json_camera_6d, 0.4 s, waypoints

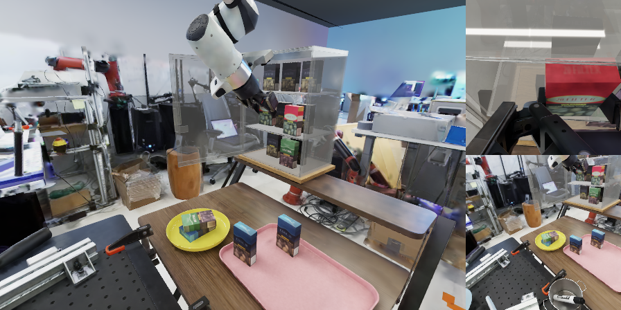R 113 -146 744, 58 43 69, 67 24 -70, 58. Camera 427, 0 -95 -32
{"arm": {"position": [0.113, -0.146, 0.744], "rotation": [0.472, -0.869, 0.148, 0.667, 0.242, -0.705], "gripper": 0.058}}

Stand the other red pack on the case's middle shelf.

{"arm": {"position": [0.134, -0.136, 0.759], "rotation": [0.483, -0.863, 0.150, 0.652, 0.240, -0.719], "gripper": 0.058}}
